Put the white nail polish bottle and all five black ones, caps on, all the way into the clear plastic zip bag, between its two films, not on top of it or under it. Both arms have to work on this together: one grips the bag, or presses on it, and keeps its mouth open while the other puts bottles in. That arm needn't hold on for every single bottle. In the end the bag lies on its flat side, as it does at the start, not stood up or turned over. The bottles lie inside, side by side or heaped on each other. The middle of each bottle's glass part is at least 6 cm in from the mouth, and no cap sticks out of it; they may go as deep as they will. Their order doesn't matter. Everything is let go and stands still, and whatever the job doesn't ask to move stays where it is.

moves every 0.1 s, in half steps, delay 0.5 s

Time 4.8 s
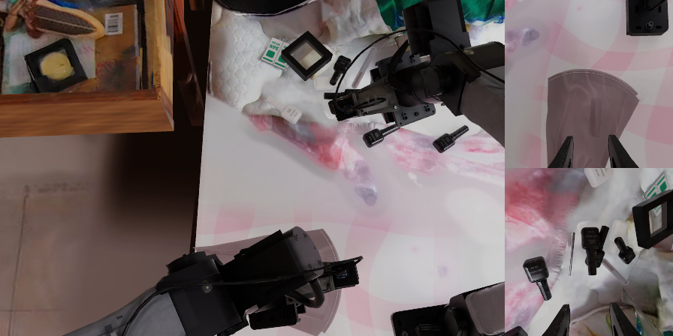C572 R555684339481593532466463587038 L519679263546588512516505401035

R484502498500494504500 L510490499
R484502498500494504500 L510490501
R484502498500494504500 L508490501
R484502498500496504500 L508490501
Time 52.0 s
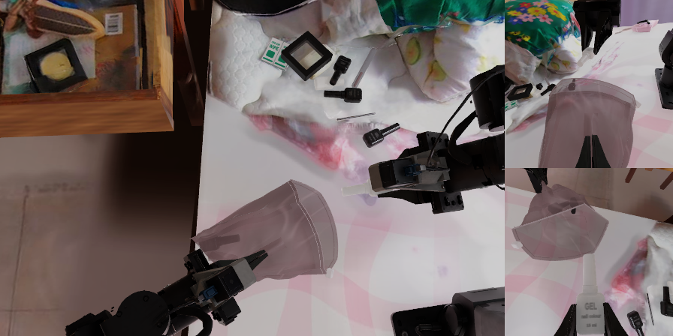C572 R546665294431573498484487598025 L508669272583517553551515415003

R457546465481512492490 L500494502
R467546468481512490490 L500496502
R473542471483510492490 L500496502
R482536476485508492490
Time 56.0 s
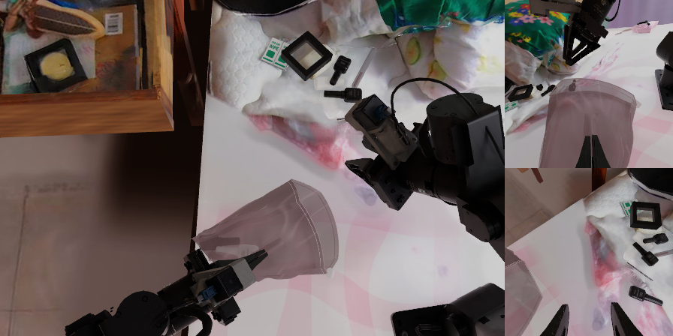C572 R540667308448574544566502575042 L508669272583516553551515415003

R522520542494566497500
R519510546498566500500
R517506546500564500500
R520508544500564500500
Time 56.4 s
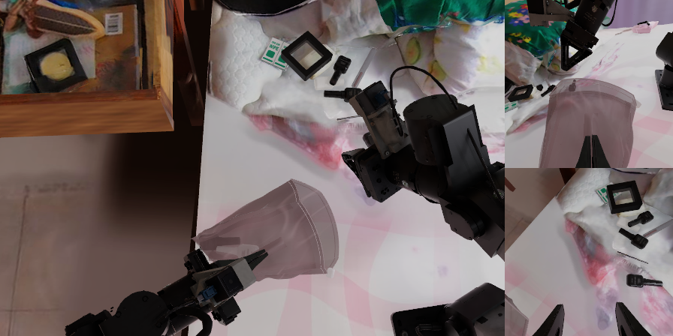C572 R542671311461578549583507555050 L508669272583516553551515415003

R520508542502564500500
R520510538502564500500
R522512537500564500500
R520512538502564500500
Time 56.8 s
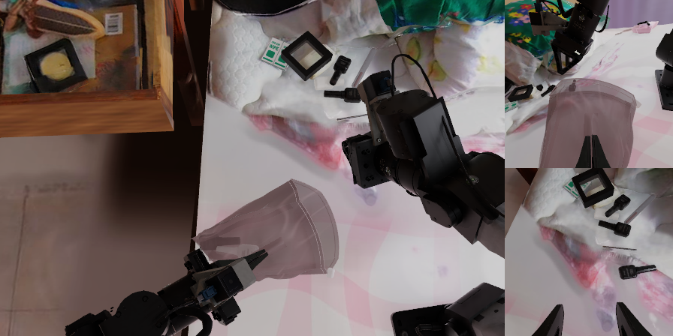C572 R543675316476581553595509529050 L508669272583516553551515415003

R520512538502564500500
R518512536504562500500
R518512536506562501500
R518512536506562501500
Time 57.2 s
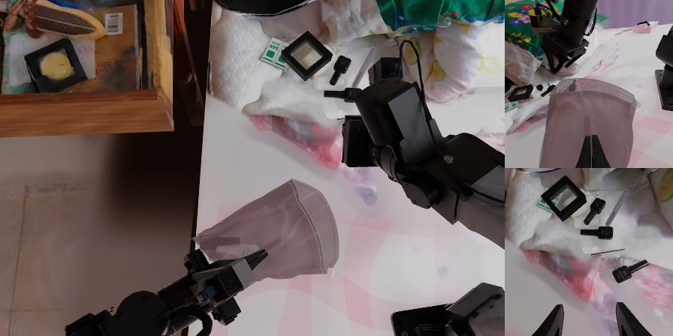C572 R544676321490583555599511502050 L508669272583516553551515415003

R518512536506562501500
R518512536508562501500
R518512538508562501500
R520512538508564499500
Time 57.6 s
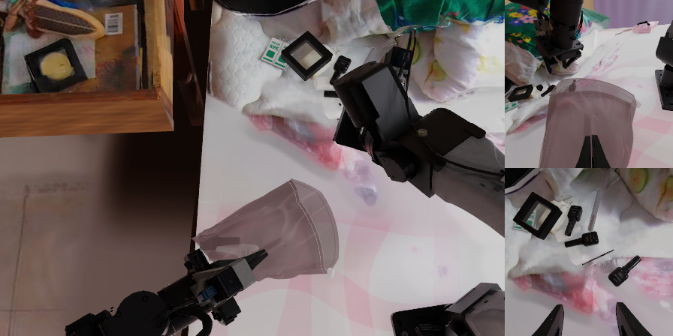C572 R546677327503584553596512474050 L508669272583516553551515415003

R522514538510564499500
R524516539512564499500
R526516539512564499500
R526516541512564497500
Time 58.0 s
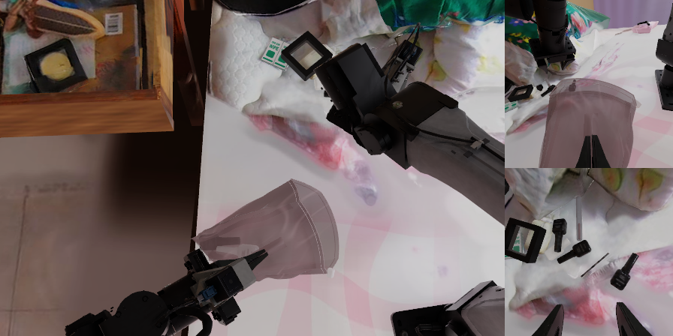C572 R546679331515586549585514450050 L508669272583516553551515415003

R524518541512564497500
R524520539512560497500
R523520535513552495500
R521518528513544493500
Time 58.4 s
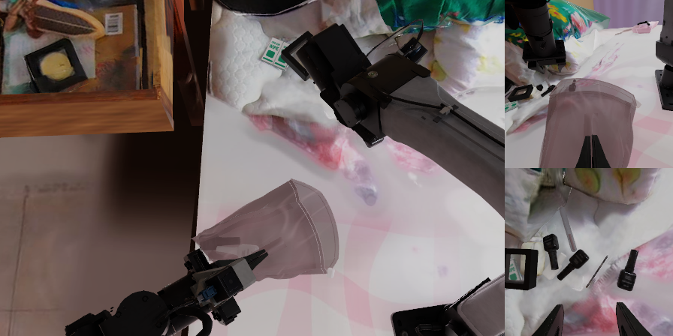C572 R547681336526587542568515428050 L508669272583516553551515415003

R520514520511532491500
R520516518511526491500
R520520518509522489500
R520524518507520489500
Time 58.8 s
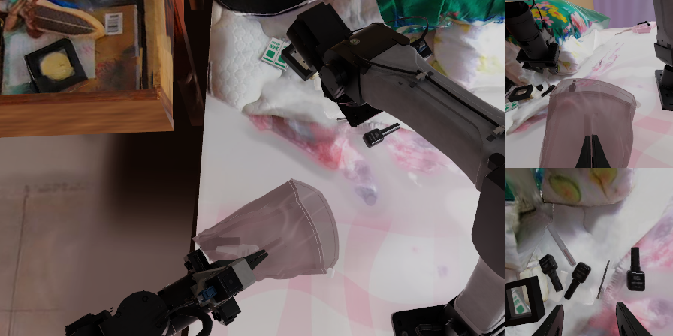C572 R548683341534588534545517412050 L508669272583516553551515415003

R520526516505520486500
R521520512505516486500
R519514510505510486500
R519510508505508486500
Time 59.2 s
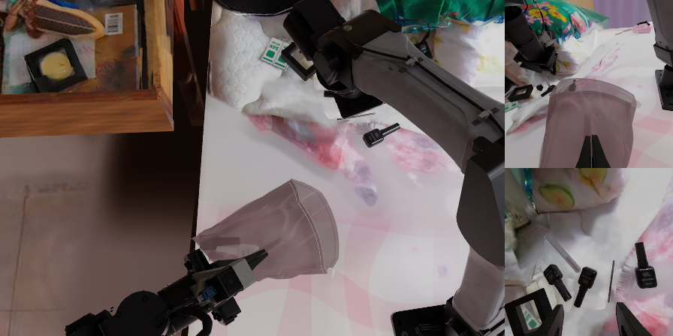C572 R548684343536588531531520407050 L508669272583516553551515415003

R519510508505506486500
R519510508505506486500
R521510508503506486500
R521510506503504486500
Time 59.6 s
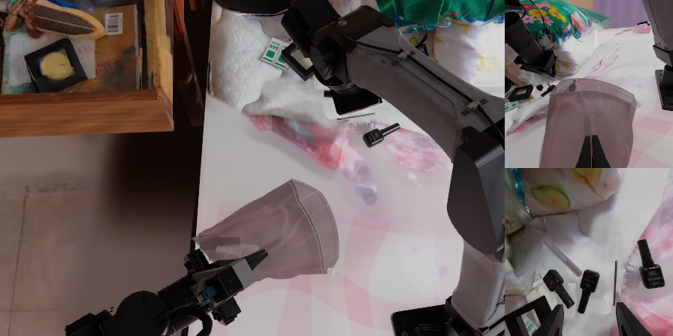C572 R548686345538588529525521405050 L508669272583516553551515415003

R519510508503504486500
R517512506503504486500
R517512506503504486500
R517512506503504486500
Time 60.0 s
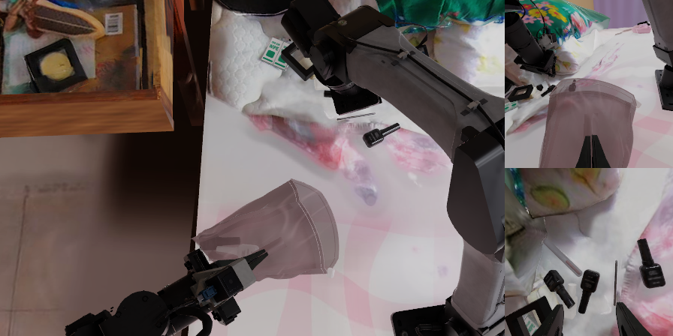C572 R548686345538588529524521405050 L508669272583516553551515415003

R517512506503504486500
R517512506503504486500
R516510504503504486500
R516508504503504488500
R514508503503502488500
R514508503503502488500
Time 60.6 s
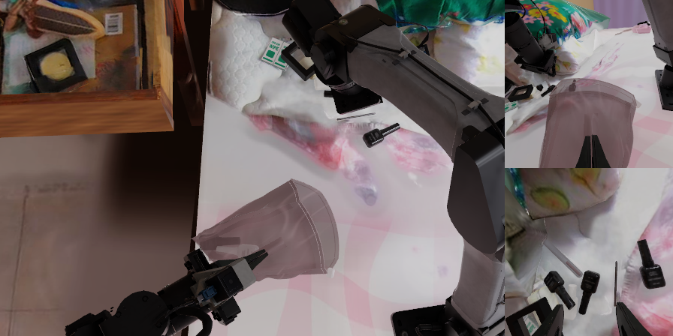C572 R548686345538588529524521405050 L508669272583516553551515415003

R514510503501502488500
R514510503501502488500
R514510503503502490500
R512508505503502490500
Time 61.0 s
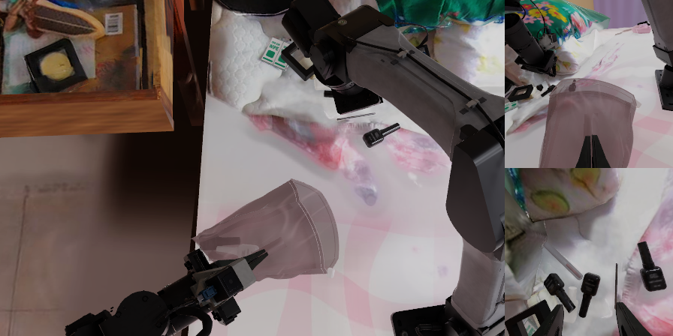C572 R549686345539587529523521405050 L508669272583516553551515415003

R514508501501502488500
R514508501501502488500
R514508503503502490500
R512508505503502490500
R514514503501504490500
R514520505501504490500
R514520505503504490500
R514516505503504490500
R514512505503504490500
R514512503503504490500
R514512503503504490500
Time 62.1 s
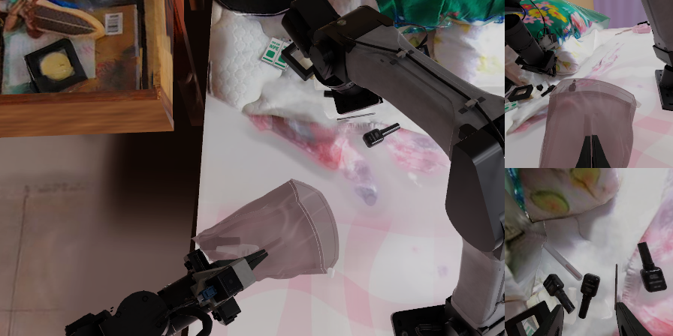C572 R549686345540587529523521405050 L508669272583516553551515415003

R514512503503504490500
R514512503503502490500
R514512503503502490500
R514512503503502490500
R514512503501502490500
R514512503501502490500
R514512501501502490500
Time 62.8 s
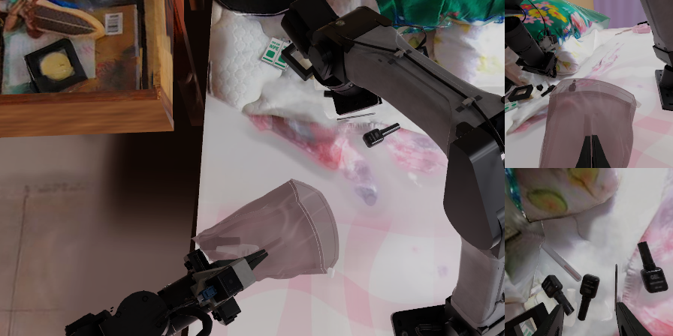C572 R549687345540587529523521405050 L508669272583516553551515415003

R512508501501502492500
R512508501501502492500
R510508501501502492500
R510510501501502492500
R510510501501502492500
R510508501501502492500
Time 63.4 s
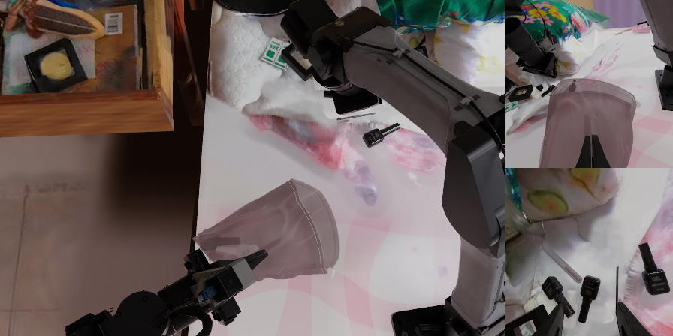C572 R549687346541586529523521405050 L508669272583516553551515415003

R510508501501502492500
R510508501501502492500
R510508501501502494500
R510508501501502494500
R508506501501502494500
R508506501
R508506501
R506506501
R506504499
R506510501
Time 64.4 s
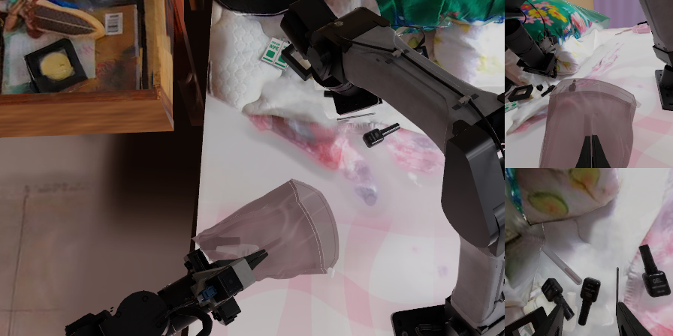C572 R550688346542586529523521405050 L508669272583516553551515415003

R506516503
R506532505
R505546507498502496500
R510558503495502493500
R512562497493502493500
R513550495493502493500
R511544491493502493500
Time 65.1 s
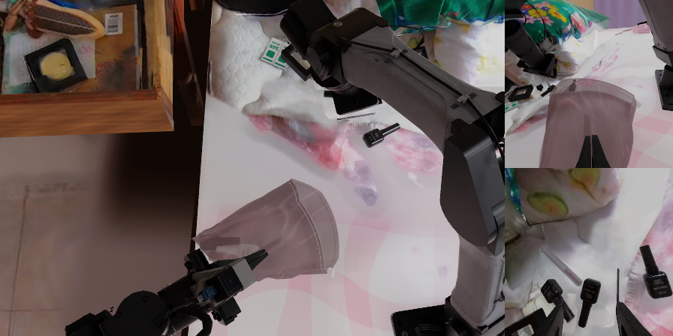C572 R550688346542586530523521405050 L508669272583516553551515415003

R511540493495500493500
R509538495494500495500
R509532493495500493500
R509532491495500493500
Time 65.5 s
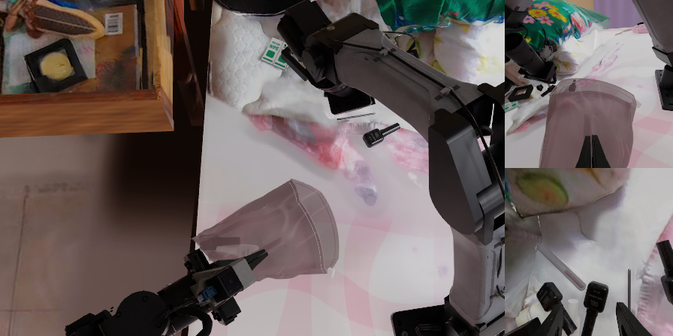C572 R549695349543586529522521405050 L508669272583516553551515415003

R507532493494500495500
R507530495496500496500
R507528495496500496500
R507524495496500496500
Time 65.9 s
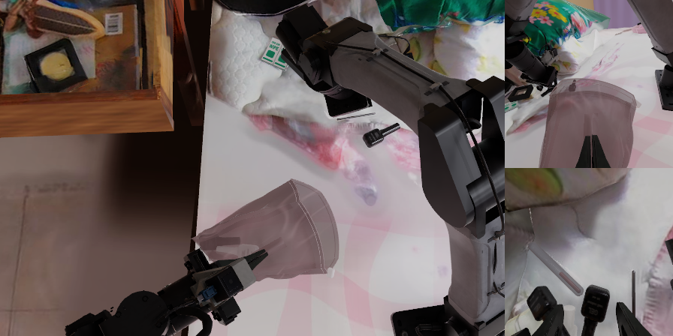C572 R549699349543586528522520405050 L508669272583516553551515415003

R507520493496500496500
R507516495
R507514495
R507514495
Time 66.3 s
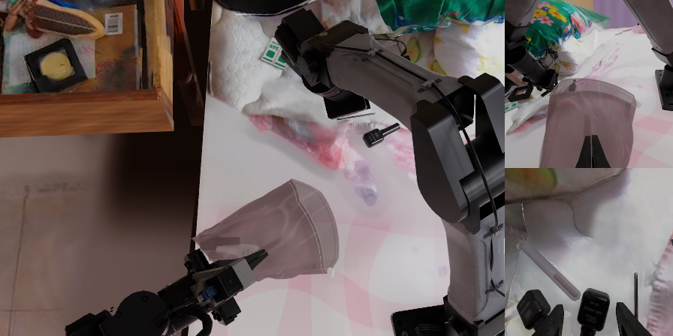C572 R549702349544586527522519404050 L508669272583516553551515415003

R507514495
R507516495
R507514495
R507514493
R505514492
R507514493
R507514493
R507514493
R507514493
R507514493
R507514493
R505514490
R505514490
R501512492
R501512492
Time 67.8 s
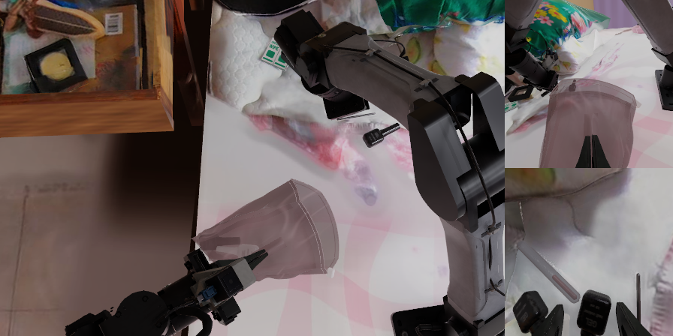C572 R549703350544585527522519404050 L508669272583516553551515415003

R501512492
R499512492
R499512492
R499512492
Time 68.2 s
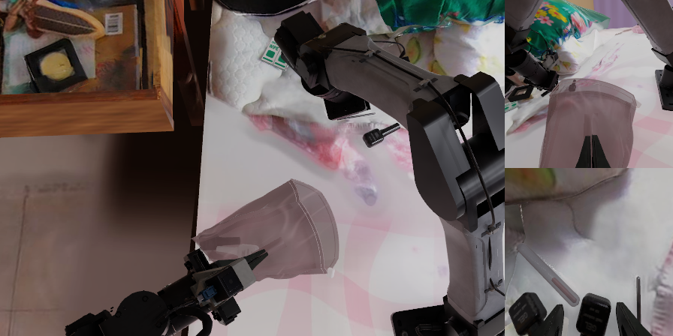C572 R550703350546585528522519404050 L508669272583516553551515415003

R499512492
R499512492
R499512490494500501500
R499510490494500501500
R501510488492500501500
R501510486492500499500
R499510486492500501500
R499510486492500501500
R499510486492500501482
R499510488492498501482
R497510490494498501487
R495510487492498501495
R495512487492498503493
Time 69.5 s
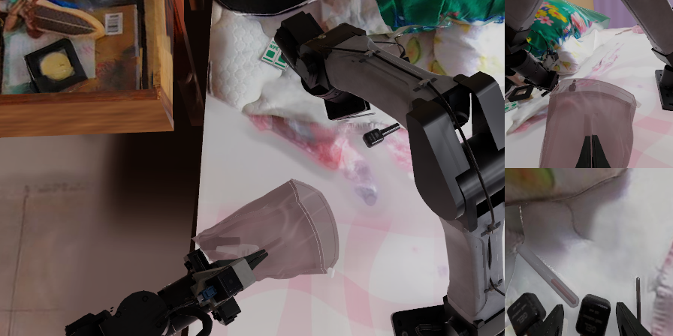C572 R550703350546584527522519404050 L508669272583516553551515415003

R495512487494498503493
R495512487494498501490
R497512486492498501490
R497512486492498501471
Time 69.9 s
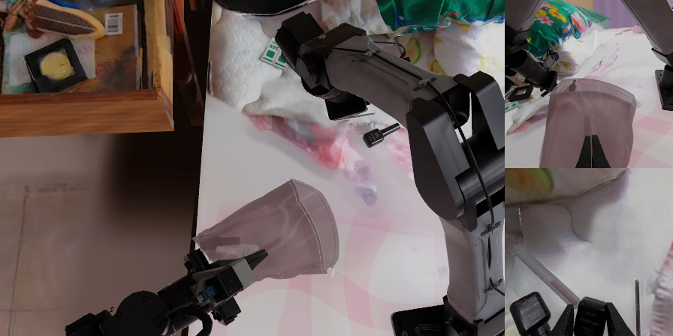C572 R551703350547584527522519404031 L508669272583516553551515415003

R495512485492498501471
R495512485492498503472
R495512487492498503490
R495512485492498503490
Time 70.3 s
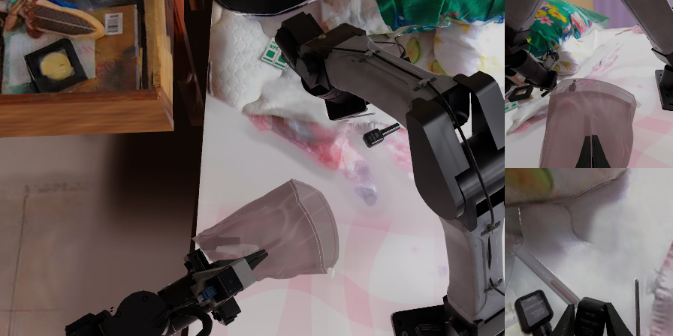C572 R551703350547584527522519404029 L508669272583516553551515415003

R495510485492498503490
R495506485494498503490
R493498487496498504490
R492490485
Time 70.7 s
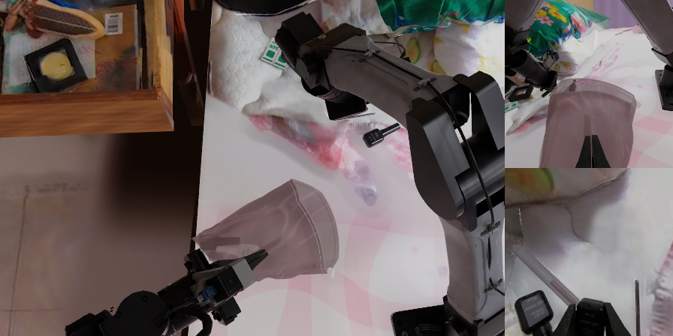C572 R551703350547584527522519404028 L508669272583516553551515415003

R490472483499498506490
R488454483503498506490
R488436479503490506490
R482418478509484509490
R478408478511470509490
R476402477511458509490
R478410476509450507490
R481420472506444505490
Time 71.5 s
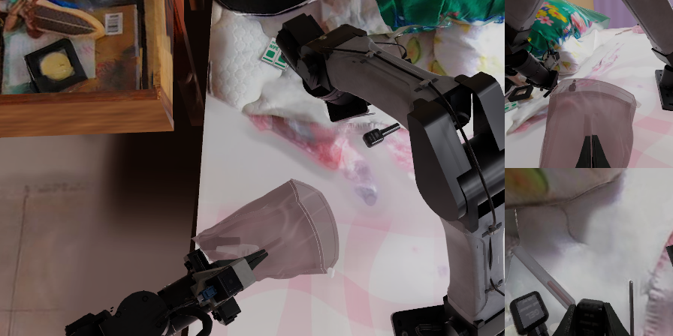C572 R551703348547584526522517404027 L508669272583516553551515415003

R481426468504440502490
R481428468504438500490
R481428468504438500490
R481430470504438500490
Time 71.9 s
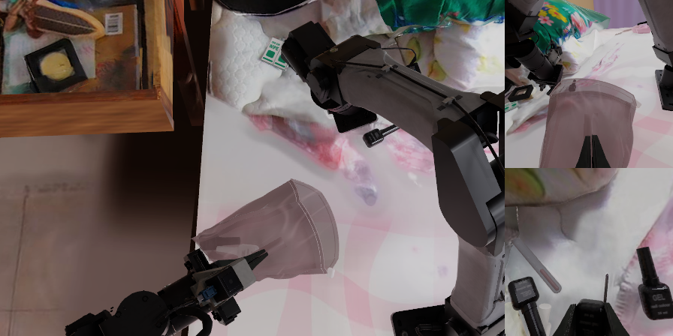C572 R551697342542586530532517407026 L508669272583516553551515415003

R481432470504438500490
R479434470506438501490
R479436468506436501490
R479438468506436501490
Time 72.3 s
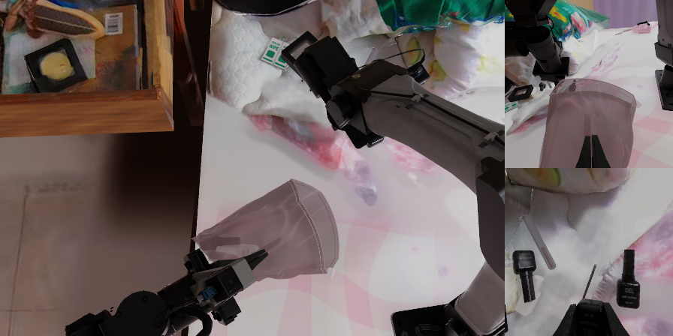C572 R551693335532587537555515418026 L508669272583516553551515415003

R477440469506436501490
R477442469508438501490
R477444469508438501490
R477444467508436503490
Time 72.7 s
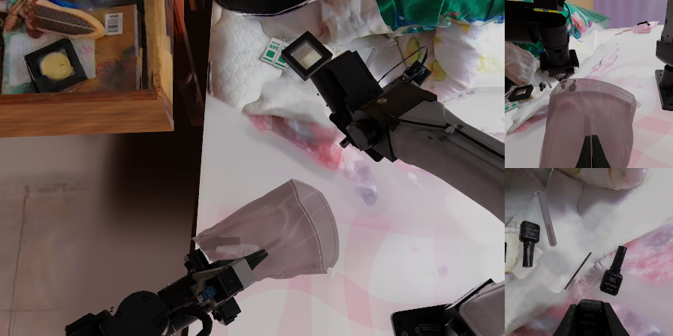C572 R551689329521588542576513436026 L508669272583516553551515415003

R477446469508436503490
R479446470508436503490
R481450468508438501490
R483452466508438501490
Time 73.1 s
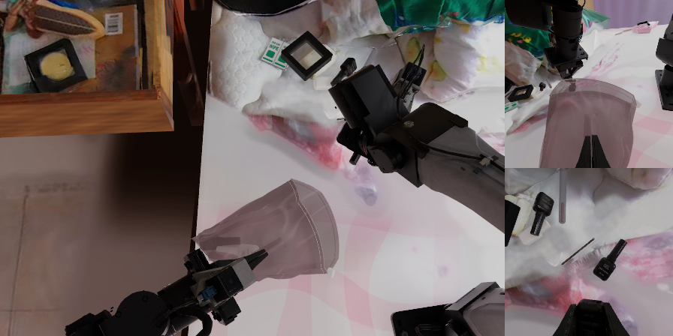C572 R550685323510589544591510459026 L508669272583516553551515415003

R487454467508438501490
R487454469510438501490
R485454466510438501490
R485456466510438501490
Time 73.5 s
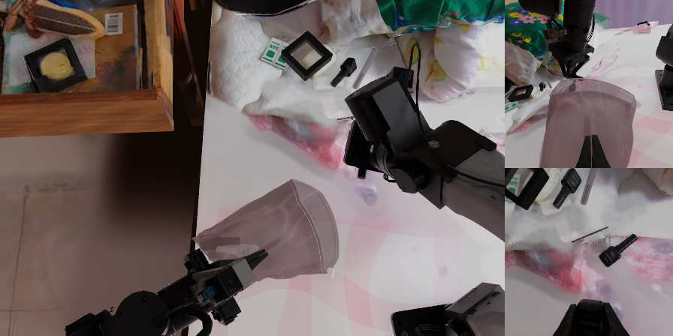C572 R548682317497590543599510487026 L508669272583516553551515415003

R485458468510438503490
R485458468512438503490
R485458466512438503490
R483458466512438505490
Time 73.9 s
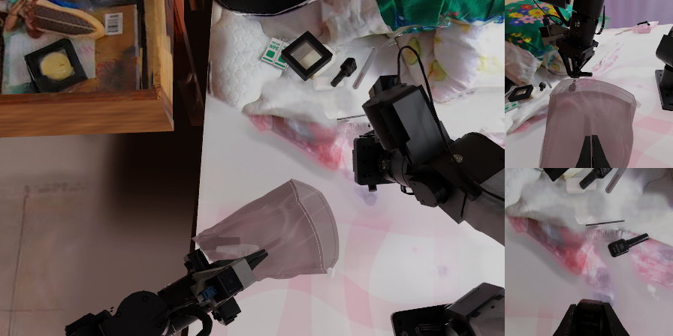C572 R547679312486591540599509515026 L508669272583516553551515415003

R483460468514438505490
R483460468514438505490
R483458468513436507490
R481458470515436508490
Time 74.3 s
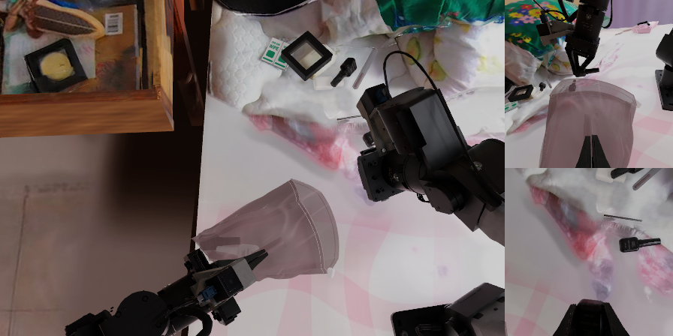C572 R547678307478592534591507541026 L508669272583516553551515415003

R479456474517436510490
R478452476519436510490
R478450478519438512490
R476448479521438512490
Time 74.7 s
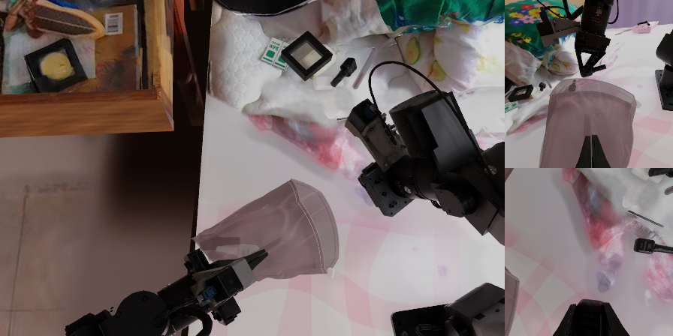C572 R546677301471592525577507564026 L508669272583516553551515415003

R476446483521438514490
R475444487523438514490
R473444489522438516490
R473450489521438514490
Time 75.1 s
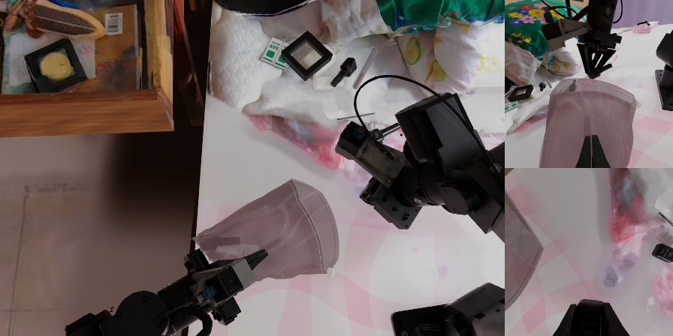C572 R546678295466593514556508583026 L508669272583516553551515415003

R473452489521438514490
R473454489520438516490
R474454495518454516490
R476456498518456516490
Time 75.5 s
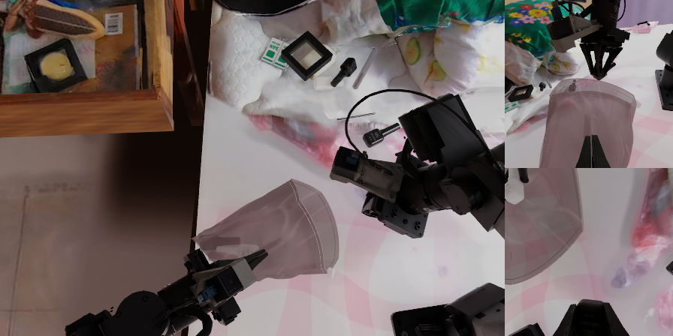C572 R546677290463593504530508595026 L508669272583516553551515415003

R476456496518456516490
R476456496516458516490
R476458496516458516490
R474458495516456518490
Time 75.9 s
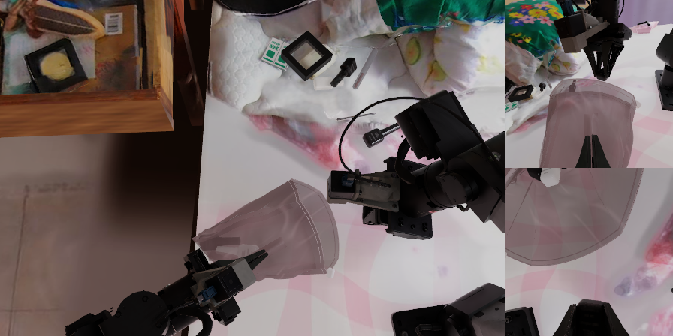C572 R545676287462592495504507600026 L508669272583516553551515415003

R474458495516460516490
R474458497516466516490
R476458501514478516490
R477460504512484515490
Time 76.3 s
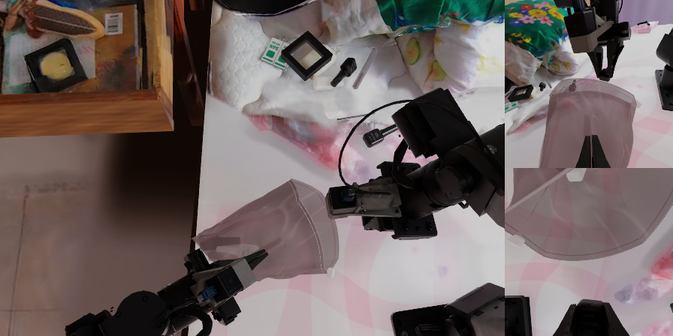C572 R545676285462592488486507599026 L508669272583516553551515415003

R477460506512490515490
R477458506512492515490
R479458506511492513490
R479460504511492513490
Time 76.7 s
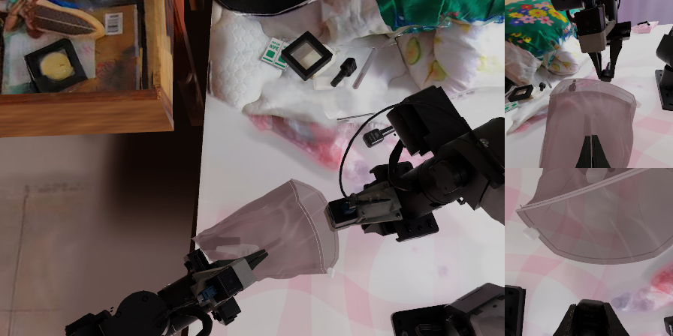C572 R544676284463591484471505596026 L508669272583516553551515415003

R479460506511492513490
R479460506511494513490
R479460506511494513490
R479460506511494513490
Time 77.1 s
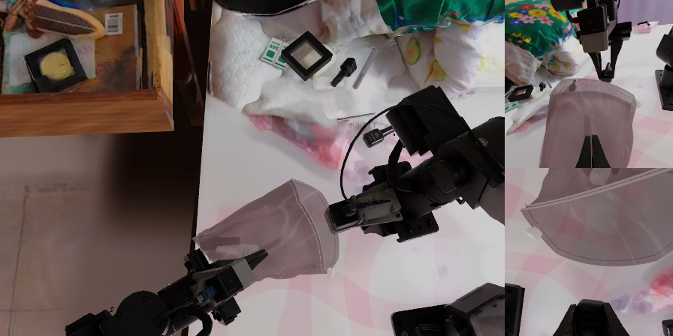C572 R544676284462591484469504595026 L508669272583516553551515415003

R479460506511494513490
R479460506511494513490
R479460504511494513490
R484466502511494511490
R490474501507496509490
R494478501507498507490
R494480501507498507490
